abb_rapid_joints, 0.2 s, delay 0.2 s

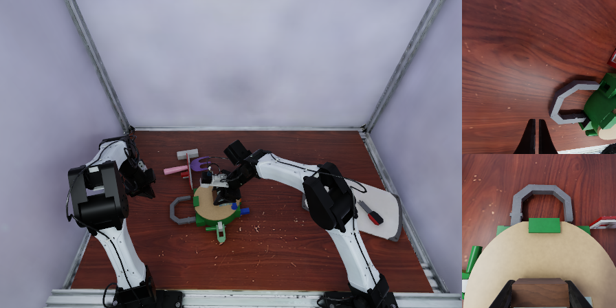R joints 41 131 104 -38 -35 -51, 329 121 77, -13 66 -74, 98 18 -1, 46. L joints 15 111 84 -69 15 -5, 335 352 77, -4 -26 -97, 36 -90 22, 5. Camera -155 47 862, 66 2 -75, 1 -100 -2
T_ROB_R: MoveAbsJ [41.1,130.8,103.6,-38.2,-34.7,-50.7], vmax, fine, tool0;
T_ROB_R: g_MoveTo 45.8;
T_ROB_L: MoveAbsJ [15.2,111.3,83.6,-68.7,14.9,-5.5], vmax, fine, tool0;
T_ROB_L: g_MoveTo 5.4;

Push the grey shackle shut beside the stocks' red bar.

T_ROB_R: MoveAbsJ [39.7,133.3,107.1,-39.3,-37.8,-53.3], vmax, fine, tool0;
T_ROB_R: g_MoveTo 0.0;
T_ROB_L: g_MoveTo 4.2;
